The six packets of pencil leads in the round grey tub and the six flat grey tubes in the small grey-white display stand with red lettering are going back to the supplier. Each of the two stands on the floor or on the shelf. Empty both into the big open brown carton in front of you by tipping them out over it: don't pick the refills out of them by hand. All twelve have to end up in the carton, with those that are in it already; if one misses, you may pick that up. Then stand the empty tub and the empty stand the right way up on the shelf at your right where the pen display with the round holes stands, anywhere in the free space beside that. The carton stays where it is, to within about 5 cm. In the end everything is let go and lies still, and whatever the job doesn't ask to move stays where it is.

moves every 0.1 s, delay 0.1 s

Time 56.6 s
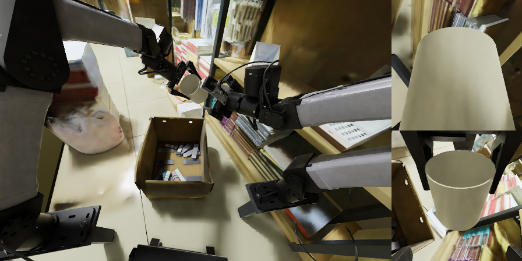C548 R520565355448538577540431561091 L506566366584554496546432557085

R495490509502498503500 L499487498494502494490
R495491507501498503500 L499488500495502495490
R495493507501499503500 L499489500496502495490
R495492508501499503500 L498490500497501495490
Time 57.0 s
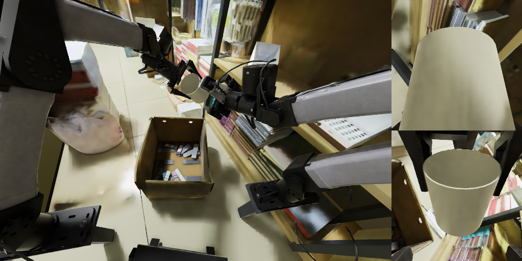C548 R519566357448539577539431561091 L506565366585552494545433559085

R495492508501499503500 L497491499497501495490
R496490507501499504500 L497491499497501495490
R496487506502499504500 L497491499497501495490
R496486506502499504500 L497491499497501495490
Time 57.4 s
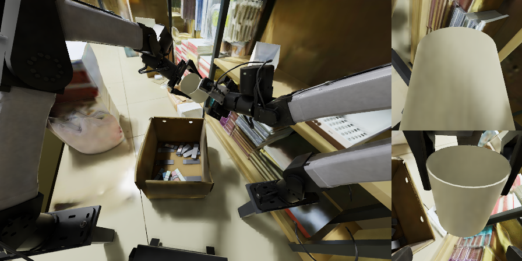C548 R519567357449540576539432562091 L506565366585552494545433559085

R496486505502499504500 L497491499497501495490
R496487505502499504500 L497491499497501495490
R497488505502499504500 L498491499497501495490
R497488505502499504500 L498492499498501496490
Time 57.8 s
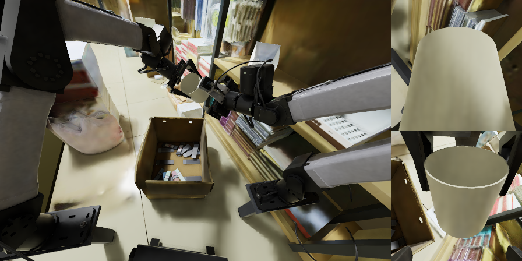C548 R518567357449540576539432562091 L506565366586551494544433560085

R497488504502499504500 L499494499498501497490
R497488504502499504500 L501495499
R497489504502499504500 L501495499
R497489504502499504500 L500496499
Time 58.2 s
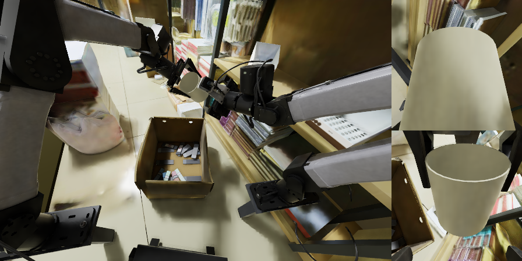C548 R518567357449540576539432562091 L505564366586550493543433560085

R497489504502499504500 L500496499
R497489504501499504500 L500496499
R497490504501499504500 L500496499
R497490504501499503500 L500496499
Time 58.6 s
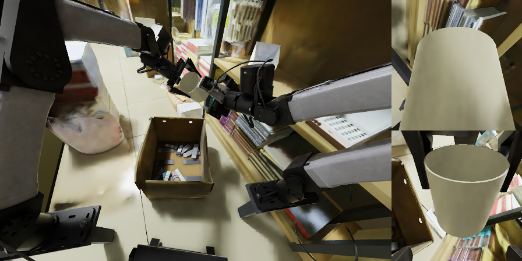C548 R518566358449539576539431561091 L505564366587550493543433560085

R497491503501499503500 L500496500
R497491503501499503500 L500496499
R498491503501499503500 L500496500
R498491503501499503500 L500497500
R497492503501499503500 L500497500
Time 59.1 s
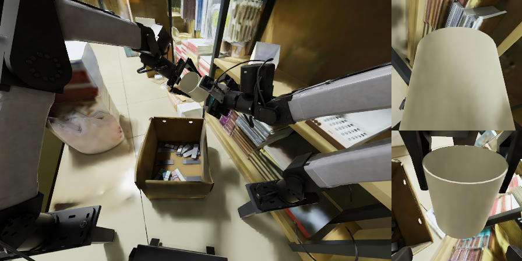C548 R518566358449539576539431561091 L505564365587549493543433560085

R497491503501499503500 L500497500
R497491503501499503500 L500497500
R497492503501499503500 L500497500
R497491503501499503500 L500497500
R497491503501499503500 L500497501
R497491503501499503500 L500498501
R497492503501499503500
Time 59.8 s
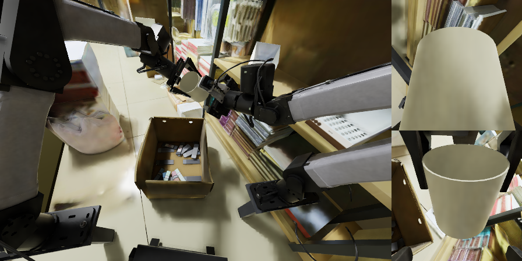C548 R518566358449539576539431561091 L505563365587548492543433561085

R497492503501499503500
R498493502
R498494502
R498494502
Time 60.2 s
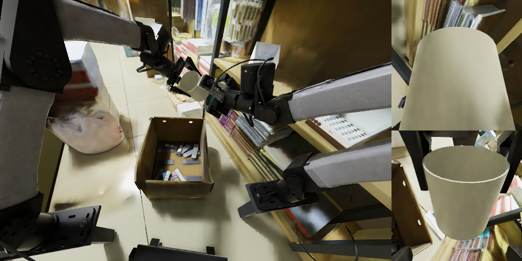C548 R518566358448538576539431561091 L505563365587548492543433561085

R496494507500502503500
R493493512500504504500
R489496520499505504500
R487499524499506505500
R488502525499505504500
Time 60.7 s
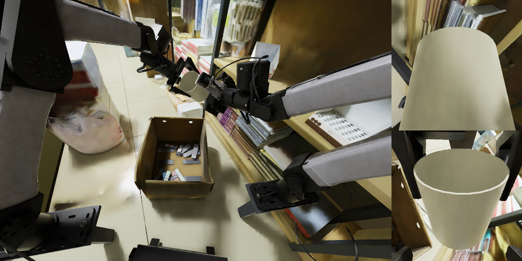C548 R516566362449539576541433562091 L505563366587548492543433561085

R490502524500504503500
R492500521501503503500
R492499519501503503500
R493499515501502503500
